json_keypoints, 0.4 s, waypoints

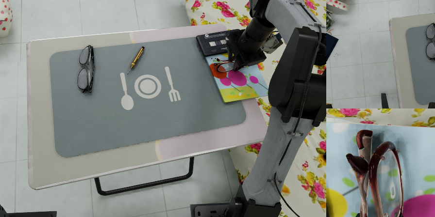R 419 -314 22, -3 6 -100, -95 -31 1, 30. L 277 307 305, 48 -1 -88, 3 -100 3, 92. Camera -9 0 714, 38 -13 -92, -5 -99 12
{"right": {"points": [422.8, -321.1, 141.3, 442.6, -305.9, 21.3, 395.1, -321.7, 21.8]}, "left": {"points": [218.9, 308.1, 410.0, 278.1, 250.8, 306.3, 275.2, 362.9, 303.4]}}

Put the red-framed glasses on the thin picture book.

{"right": {"points": [422.9, -321.9, 143.4, 438.3, -310.6, 23.2, 400.7, -323.0, 23.8]}, "left": {"points": [218.9, 308.1, 410.1, 278.2, 250.8, 306.5, 275.4, 362.9, 303.6]}}
